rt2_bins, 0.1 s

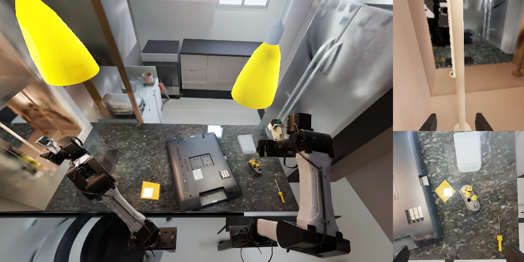R 275 -279 306, 47 -1 -88, -2 -100 0, 95. L 344 785 185, 9 99 -7, 99 -9 -5, 39. Camera -76 59 838, 65 -4 -76, -2 -100 3

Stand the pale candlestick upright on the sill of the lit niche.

0 128 128 128 128 128 128 0 127 115 131 129 128 128 147
